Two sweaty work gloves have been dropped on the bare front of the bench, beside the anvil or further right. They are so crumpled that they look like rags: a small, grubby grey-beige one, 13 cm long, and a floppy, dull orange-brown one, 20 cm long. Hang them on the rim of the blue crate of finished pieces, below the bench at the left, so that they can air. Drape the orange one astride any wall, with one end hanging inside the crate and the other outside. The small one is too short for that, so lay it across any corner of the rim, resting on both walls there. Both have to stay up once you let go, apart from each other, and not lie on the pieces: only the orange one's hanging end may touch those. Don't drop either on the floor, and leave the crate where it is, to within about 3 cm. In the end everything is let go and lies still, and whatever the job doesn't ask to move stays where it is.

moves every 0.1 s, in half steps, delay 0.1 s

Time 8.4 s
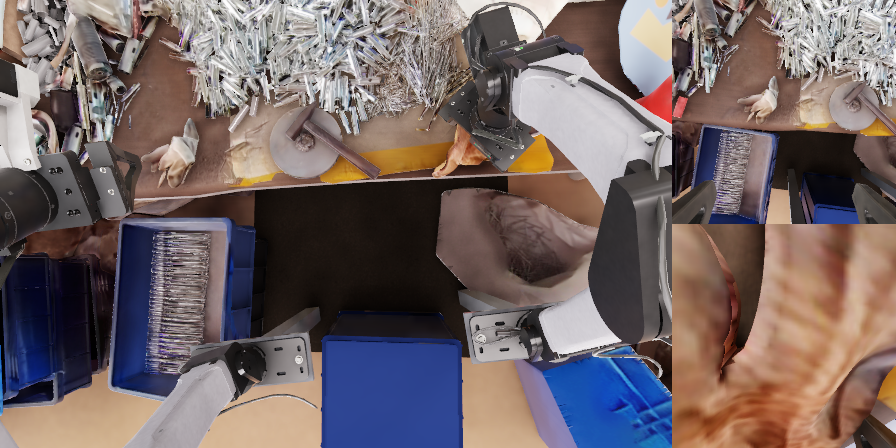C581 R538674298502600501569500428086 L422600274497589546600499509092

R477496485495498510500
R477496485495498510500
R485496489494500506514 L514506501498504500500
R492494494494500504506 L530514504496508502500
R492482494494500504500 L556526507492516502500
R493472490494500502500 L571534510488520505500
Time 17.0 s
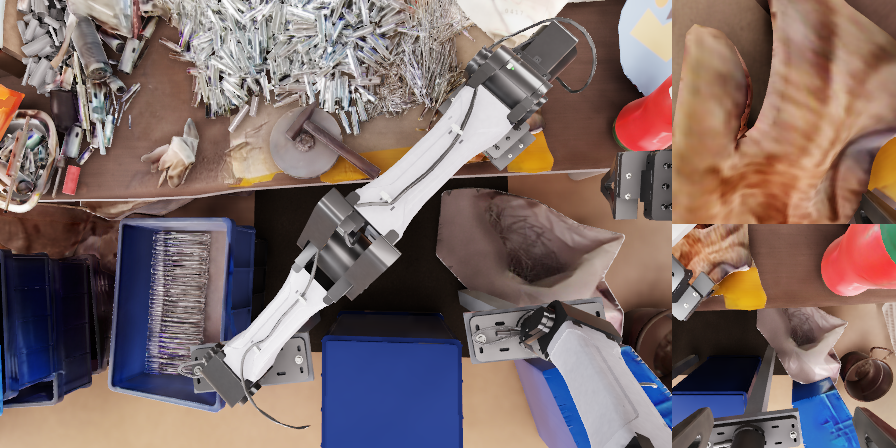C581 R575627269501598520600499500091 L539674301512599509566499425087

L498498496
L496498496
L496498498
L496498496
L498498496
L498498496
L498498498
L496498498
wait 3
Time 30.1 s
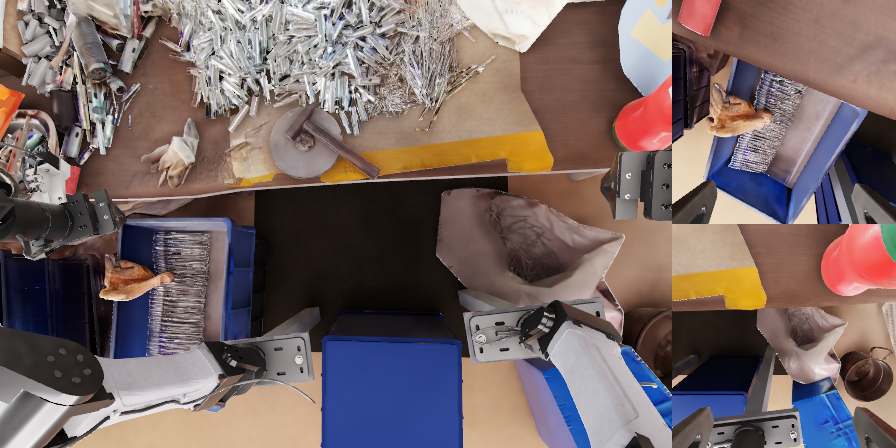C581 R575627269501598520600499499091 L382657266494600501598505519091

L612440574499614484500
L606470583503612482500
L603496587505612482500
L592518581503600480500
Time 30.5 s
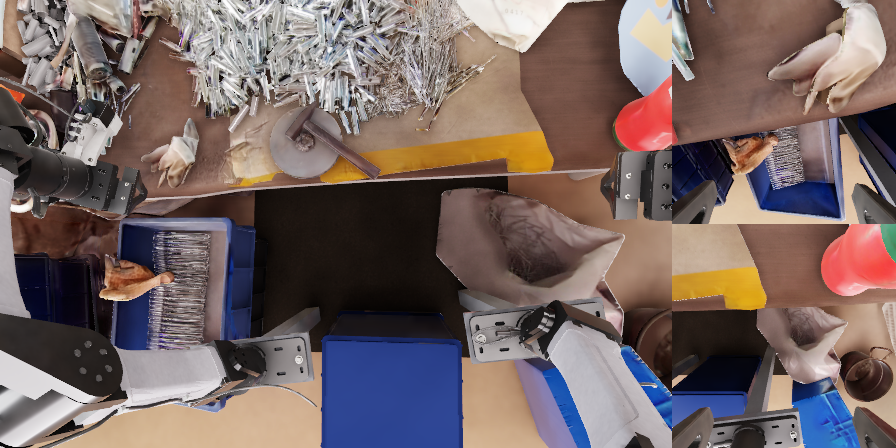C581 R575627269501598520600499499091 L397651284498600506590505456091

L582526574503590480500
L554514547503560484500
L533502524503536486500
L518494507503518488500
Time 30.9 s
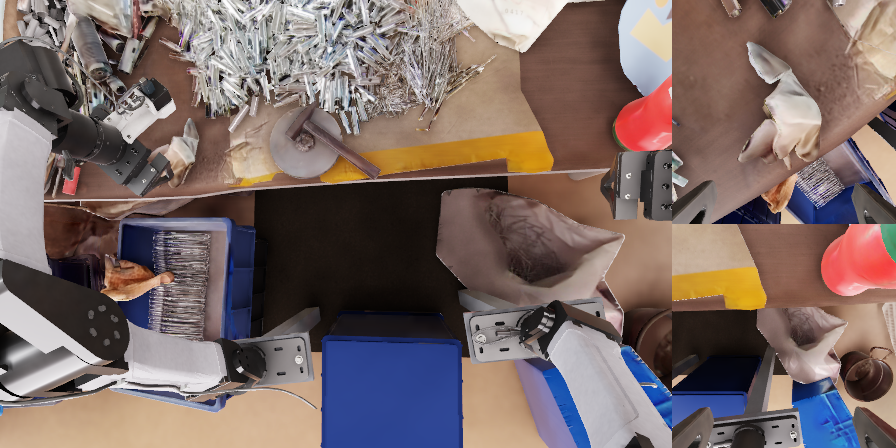C581 R575627269501598520600499499091 L404655291503600505574501433091

L514494503503510488500
L514496501501506488500
L514496501501504488500
L514496499499502490500
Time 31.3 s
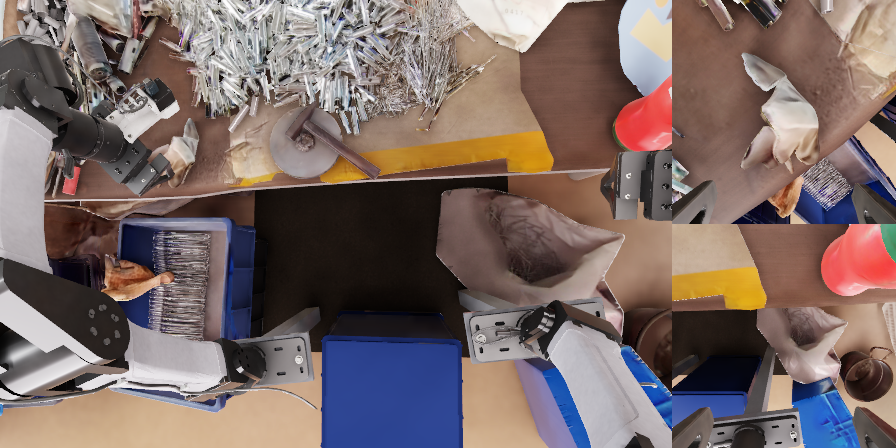C581 R575627269501598520600499499091 L405654292505600508571502429091

L512498495498502492500
L510502491496500494500
L505502490494500496500
L504502492
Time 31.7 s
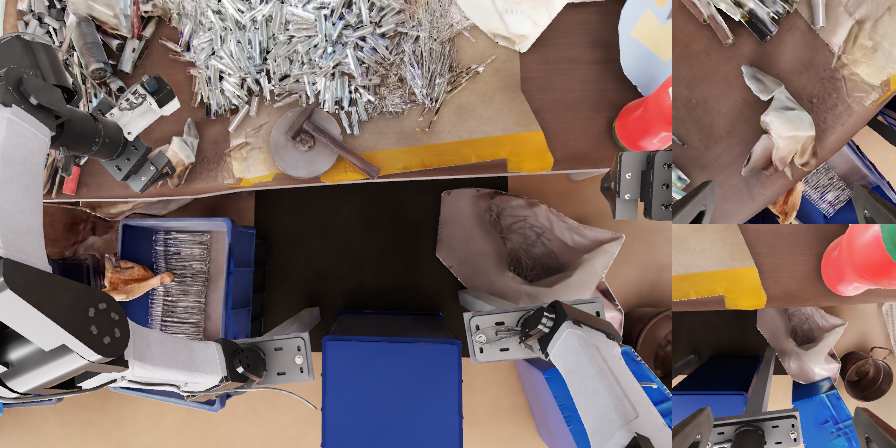C581 R575627269501598520600499499091 L406654292508599507570499429091

L502500494
hold
hold
hold
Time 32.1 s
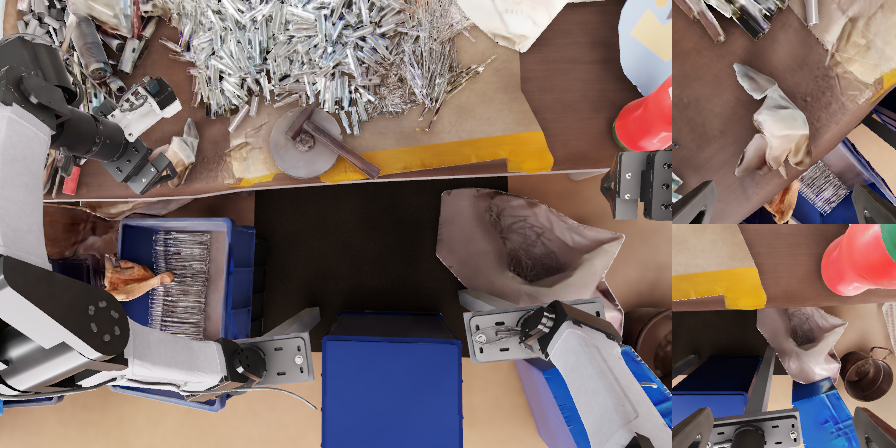C581 R575627269501598520600499499091 L407654291509599505570498429091

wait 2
L509514516496500508495
L520528529489500513495
L520548531487500515500
L517562527487498517500
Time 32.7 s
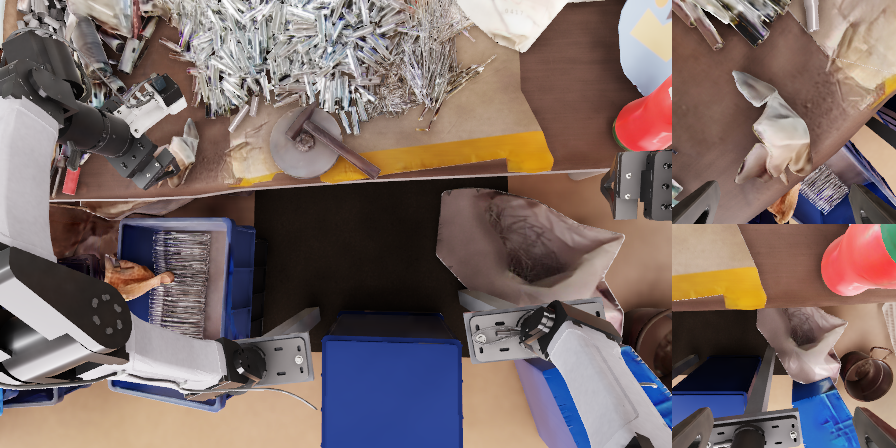C581 R575627269501598520600499499091 L411658295507600500568495427087

L501562510493496514500
L486560507499494514500
L482556501503494510500
L484554503503496510500
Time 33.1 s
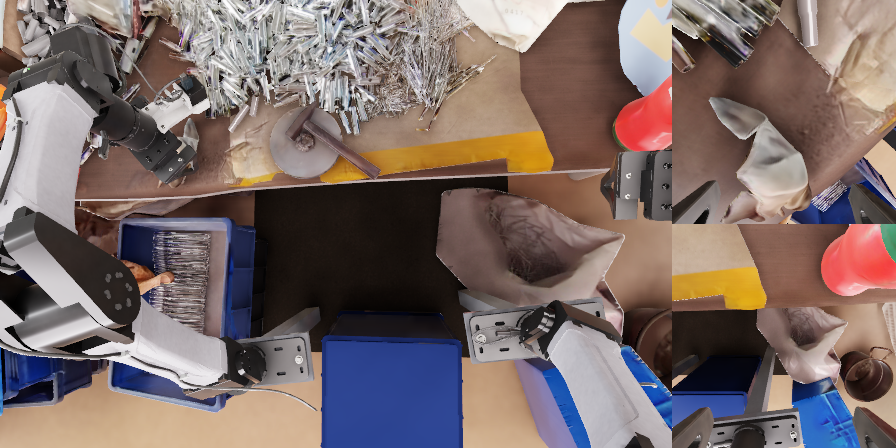C581 R575627269501598520600499499091 L411665295505600497569494428087

L484546505505496510500
L484540505505496510500
L484534503504496508500
L484532503502496508500
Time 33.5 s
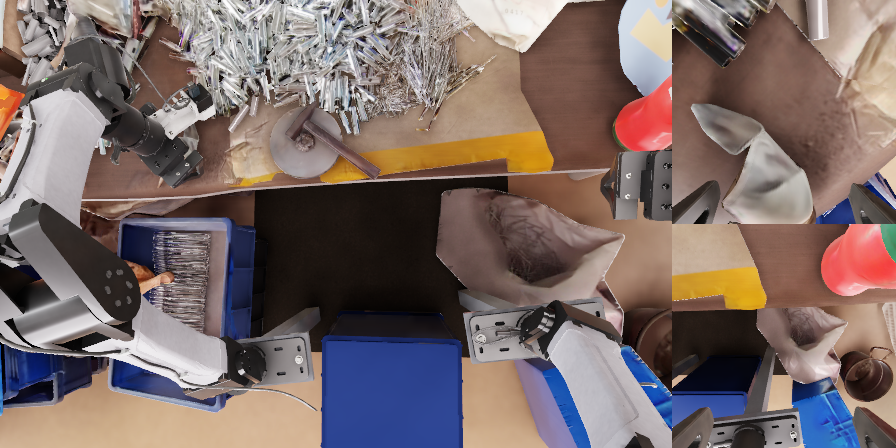C581 R575627269501598520600499499091 L411669295504600498569495428087

L486526503502498508500
L488522503502498508500
L490518501502498508500
L490518501500498506500
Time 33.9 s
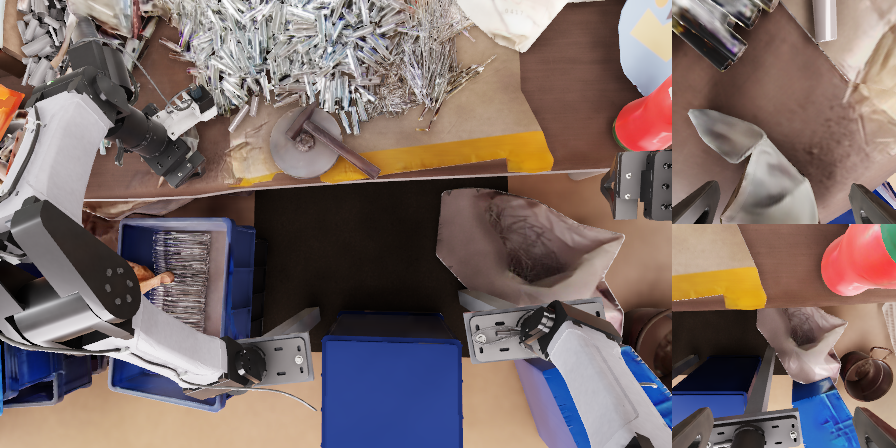C581 R575627269501598520600499499091 L411670295504600498569496428087

L488516501500498506500
L488516501500498506500
L490514501500498506500
L494510498
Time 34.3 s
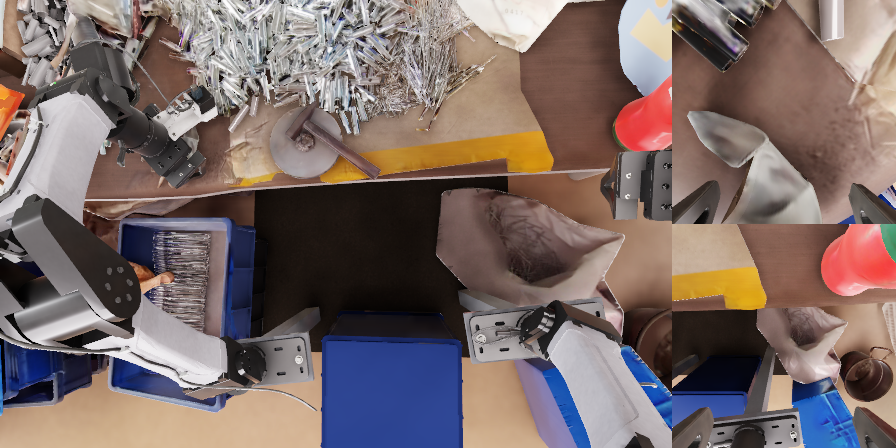C581 R575627269501598520600499499091 L410672295502600498569497428087

L496504500
hold
hold
hold
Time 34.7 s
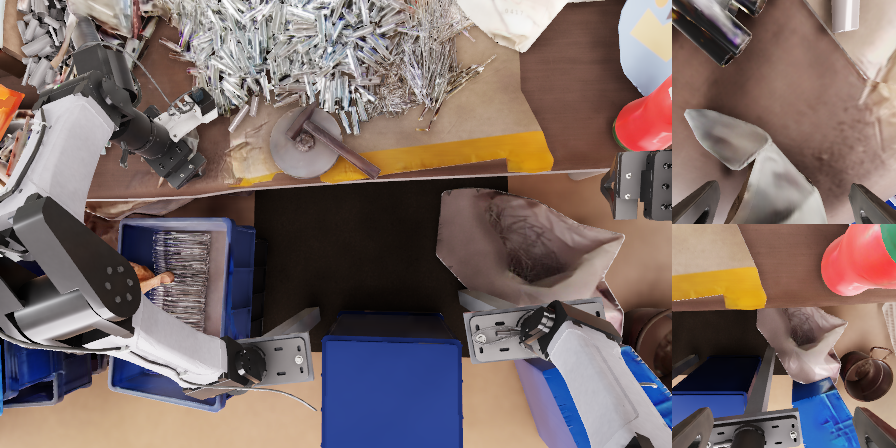C581 R575627269501598520600499499091 L410672295501600499570498428087

hold
L500500500500500500495
L500500500500500500495
L500500500500500500492
L500500500500500500492
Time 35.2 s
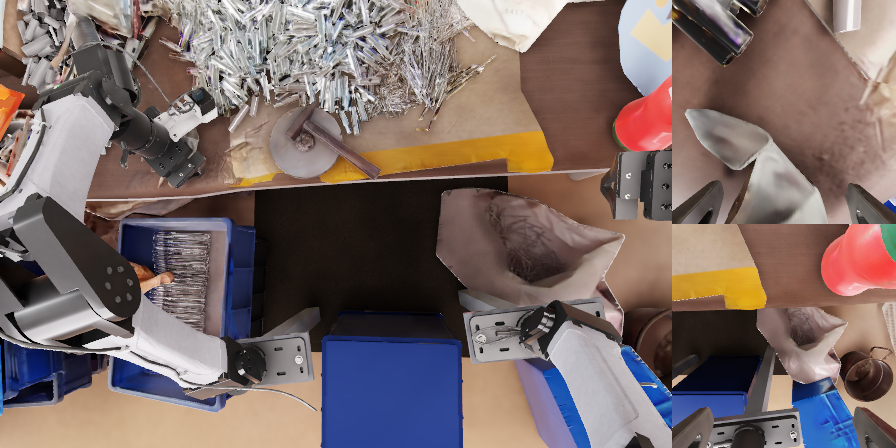C581 R575627269501598520600499499091 L410672295501600499570498428078

L500500500500500500492
L502500500500500500492
L502500500500500500492
L500500500500500500492
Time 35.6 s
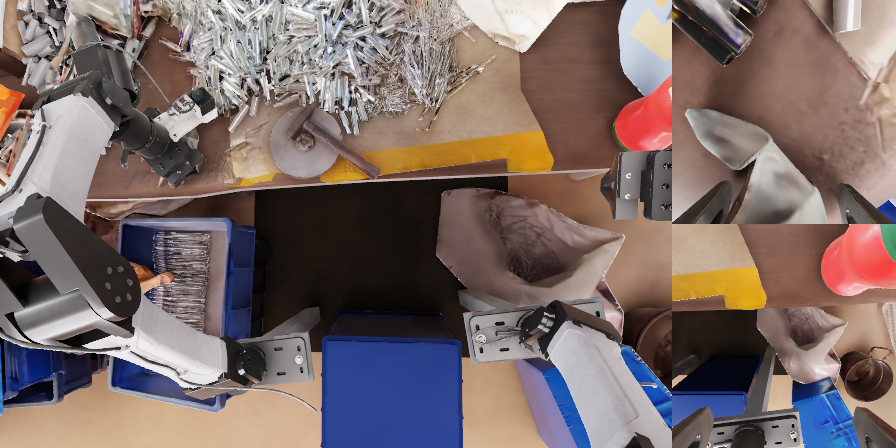C581 R575627269501598520600499499091 L410672295501600499570498428068

L500500500500500500492
L500500500500500500492
L500500500500500500492
L500500500500500500492
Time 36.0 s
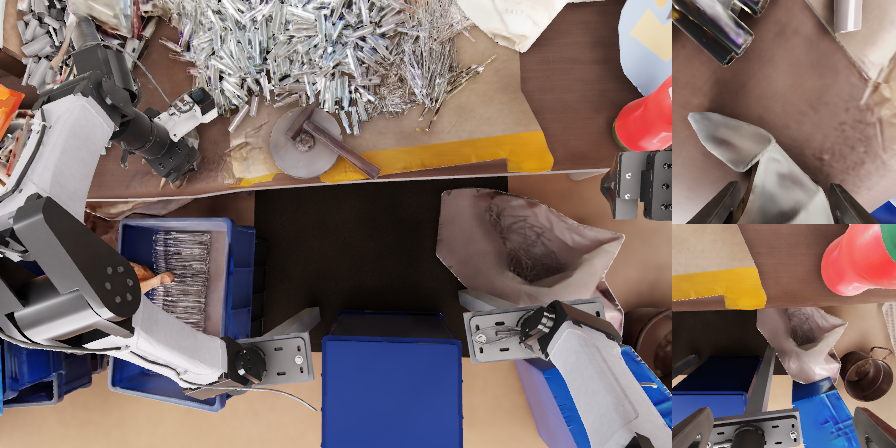C581 R575627269501598520600499499091 L410672295501600499570498428056

L500500500500500500492
L500500500500500500492
L500500500500500500492
L500500500500500500492
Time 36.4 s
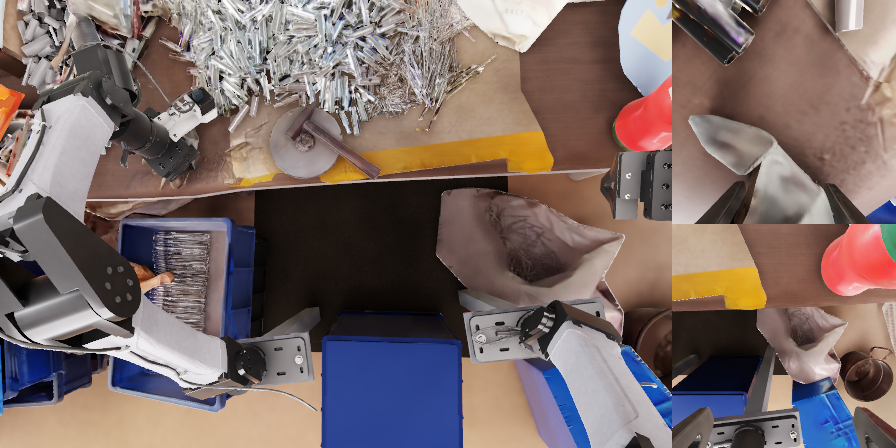C581 R575627269501598520600499499091 L410672295501600499570498428052

L500500500500500500492
L500500500500500500495
L500500500500500500495
L500500500500500500506
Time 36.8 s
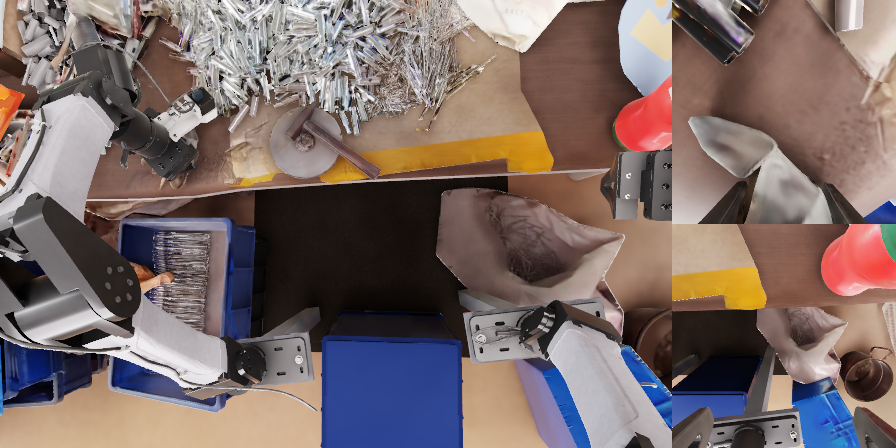C581 R575627269501598520600499499091 L410672295501600499570498428050

hold
L500470500
L500442498
L479416477500476500500
L457394452500450500500
L434400421500420500500
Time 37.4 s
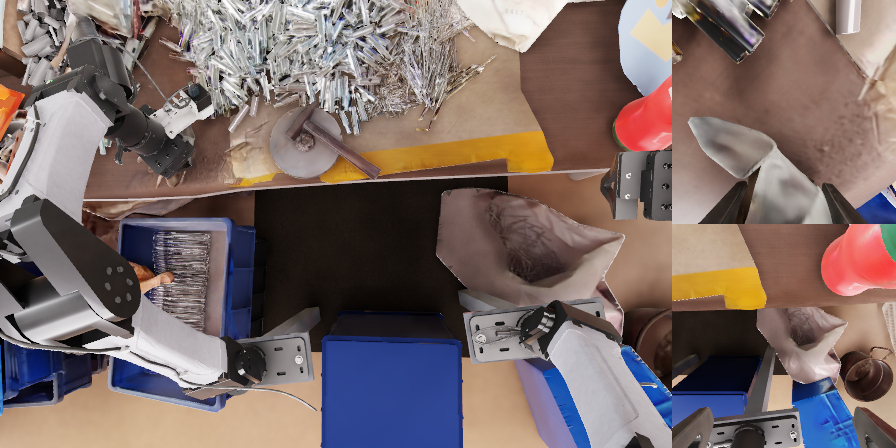C581 R575627269501598520600499499091 L408668294501600497575497434050

L419406406502400500500
L419424400502390502500
L426444392500388498500
L434462387498386498500
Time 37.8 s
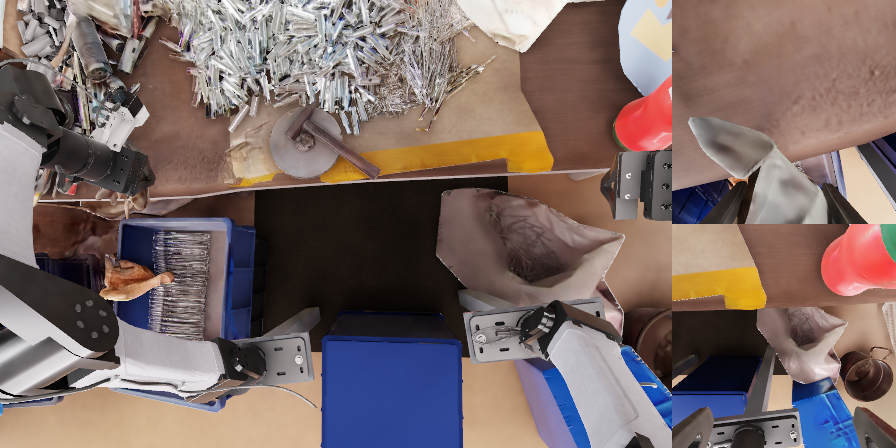C581 R575627269501598520600499499091 L392659280501600500598499481050

L434470387500386498500
L436480387500386500500
L438486391502386502500
L443498397502386504500
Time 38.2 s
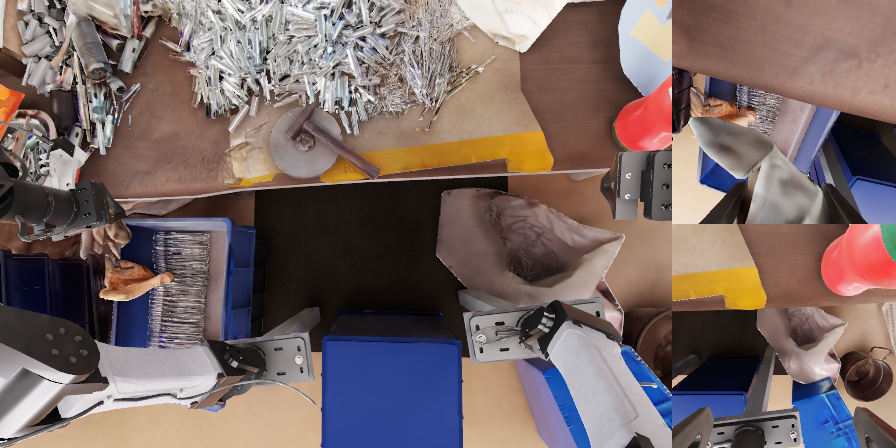C581 R575627269501598520600499499091 L380660262504600497592498539050

L441504405504386506500
L437508413507386510500
L434508417507386512500
L432512419507386514500
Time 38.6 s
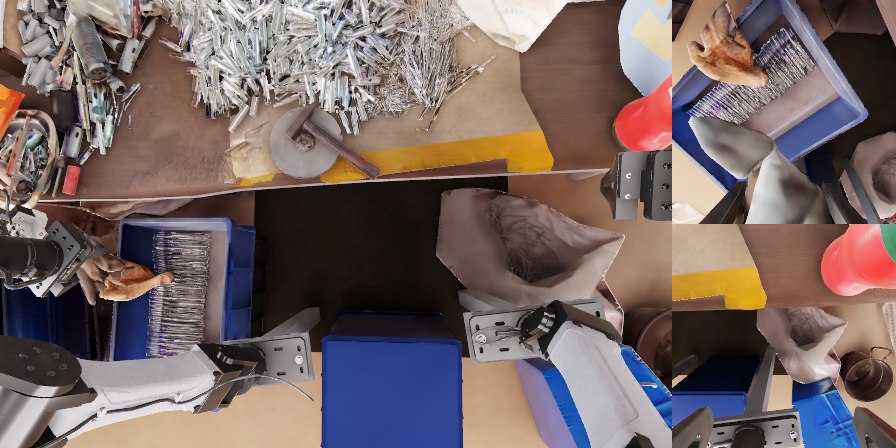C581 R575627269501598520600499499091 L371665243506600497548499587050

L432514419505386514500
L432522417505384510500
L431528413502384508500
L435542407502384506500
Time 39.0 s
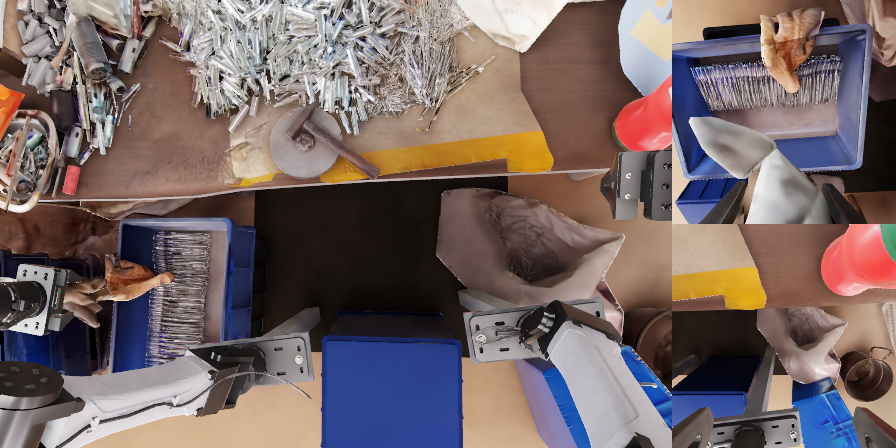C581 R575627269501598520600499499091 L362669230503600499499501600050

L433544405502384506500
L435548403502386508500
L435554399500386508500
L439558399501386510500
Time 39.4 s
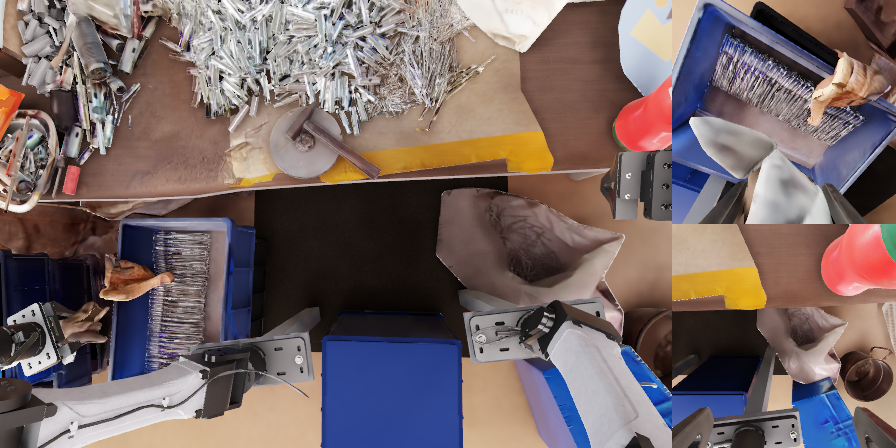C581 R575627269501598520600499499091 L356679213506600500443504582050

L441560399499384512500
L445564399499384514500
L447566399499384514500
L449568396497384512500
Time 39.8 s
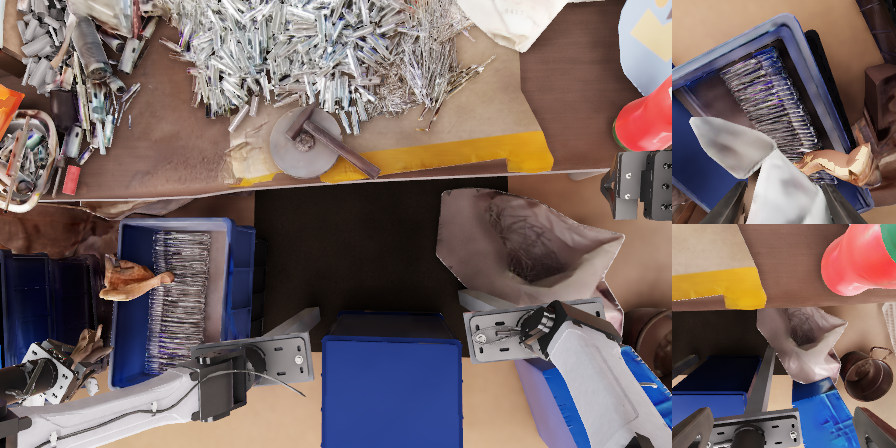C581 R575627269501598520600499499091 L352693194506600501405505530050

L449568395497384512500
L451562402497394512500
L455556408497402510500
L463530442499434510500
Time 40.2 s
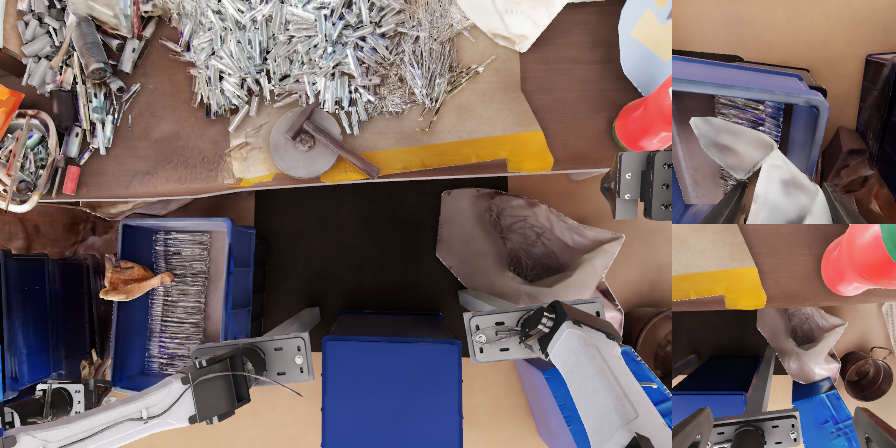C581 R575627269501598520600499499091 L348704180504600501402504483050

L470510467498462508500
L477494489498482508500
L480490495498492506500
L482490497500496506500
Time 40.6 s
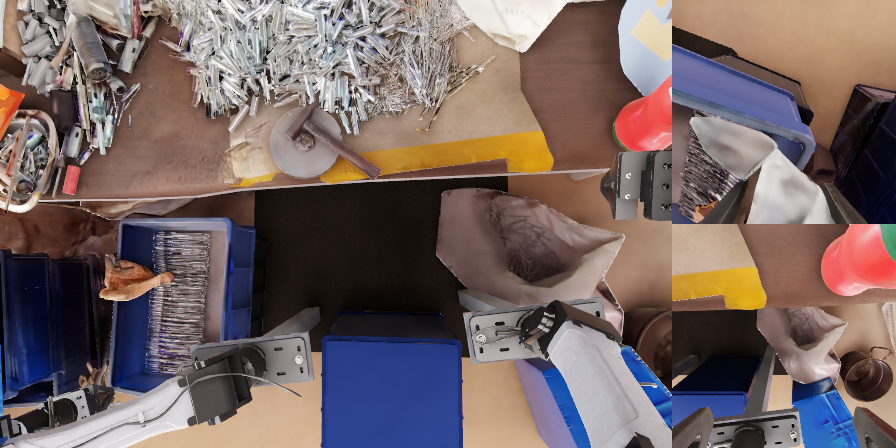C581 R575627269501598520600499499091 L347707177502600501405502468049

L484490497
L486492497
L488494499
L494496500
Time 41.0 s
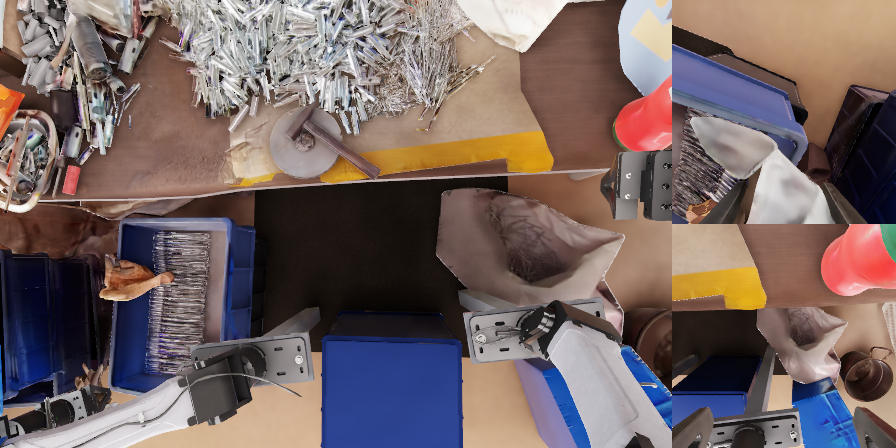C581 R575627269501598520600499499091 L345706176501600500406501467049

L496498500
L500498502
hold
hold
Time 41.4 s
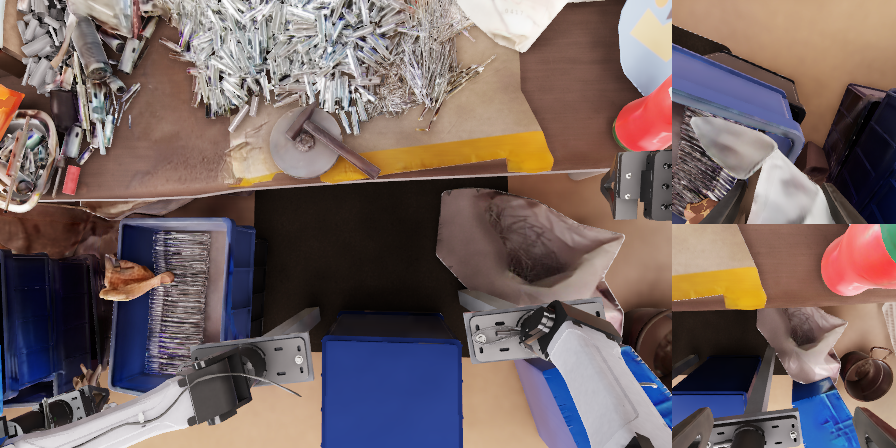C581 R575627269501598520600499499091 L344706176500600500406500467049

L502518502
L502538504
L502554504
L508564506
L508556506
L502544504
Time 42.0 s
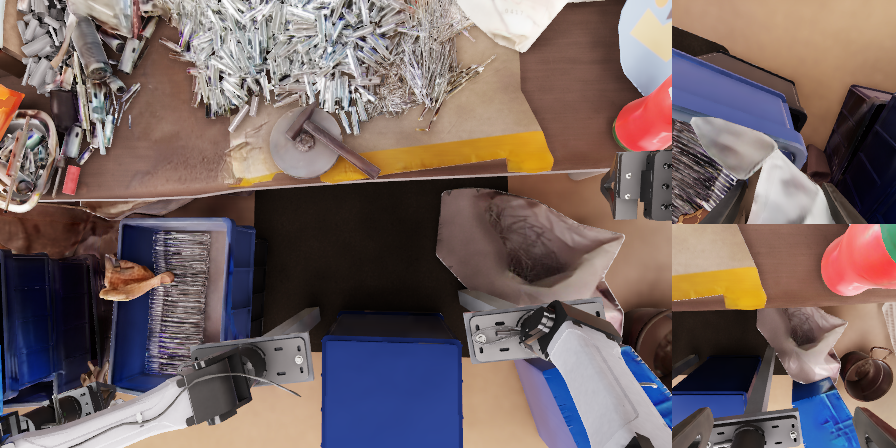C581 R575627269501598520600499499091 L345713177501600501406501467049

L500536502
L502532502
L502524502
L500516502
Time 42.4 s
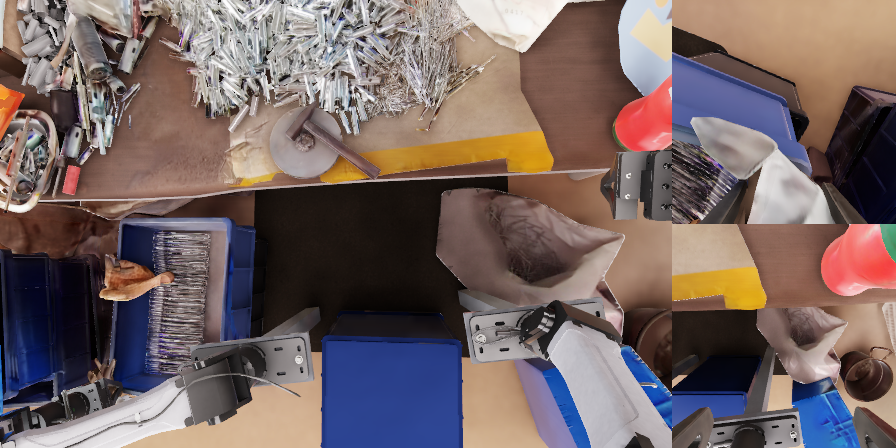C581 R575627269501598520600499499091 L345717177500600501406500467049

L500512504
L502510504
L504512504
L504512504
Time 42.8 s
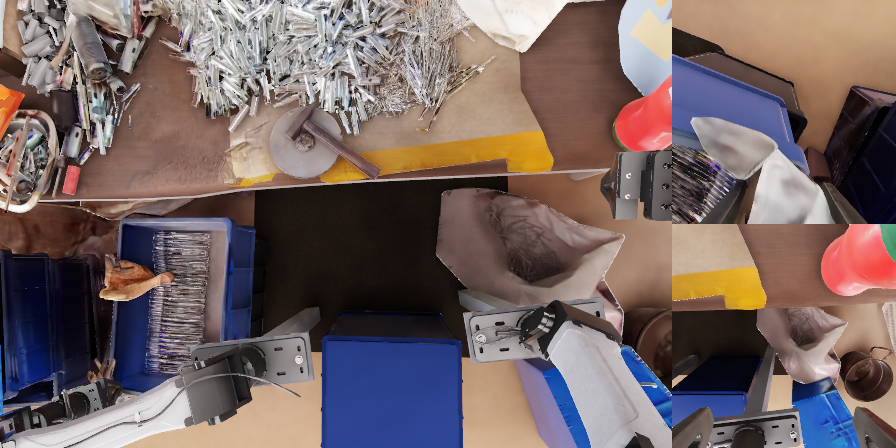C581 R575627269501598520600499499091 L344717176499600501406499467049

L506510504
L504506502
hold
hold
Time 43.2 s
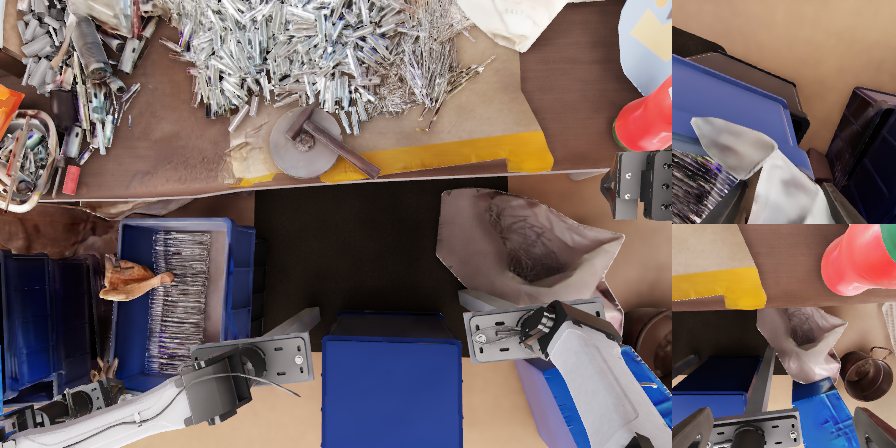C581 R575627269501598520600499499091 L345718177500600501406500467049

hold
L502500500498500500531
L502500500498500500531
L502500498500500498518
L504500498
